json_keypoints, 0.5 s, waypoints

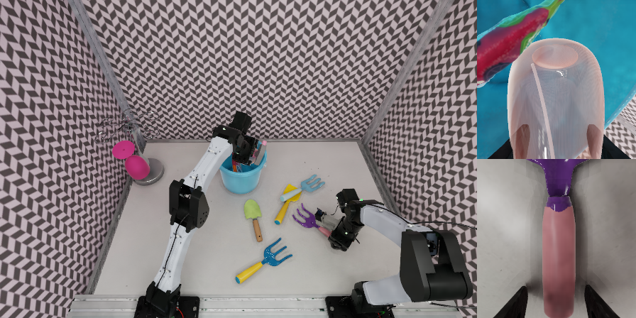R 215 -295 14, -1 0 -100, 75 -66 -1, 58. L 511 23 170, 38 -40 -84, 79 -33 52, 58. Camera -106 69 884, 64 1 -77, 0 -100 -1
{"right": {"points": [216.6, -295.7, 133.9, 186.4, -269.4, 14.3, 244.4, -320.9, 13.5]}, "left": {"points": [464.9, 70.8, 270.5, 541.5, 10.3, 190.5, 480.0, 36.4, 150.0]}}

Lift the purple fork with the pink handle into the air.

{"right": {"points": [215.9, -295.7, 133.4, 207.2, -288.6, 13.5, 222.1, -301.9, 13.3]}, "left": {"points": [464.0, 72.1, 268.9, 551.1, 7.2, 194.4, 464.6, 43.9, 140.3]}}
